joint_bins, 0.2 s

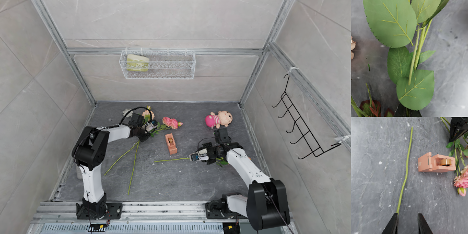R joints 8 71 42 -37 -35 -97, 244 -176 111, 25 61 -75, 86 22 46, 27. L joints -19 116 70 -14 7 37, 438 126 21, 43 -29 -85, -80 -56 -21, 5. Camera -138 -49 895, 64 -1 -77, 0 -100 1

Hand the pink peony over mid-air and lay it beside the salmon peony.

128 128 129 128 128 128 75 122 140 147 122 125 123 3
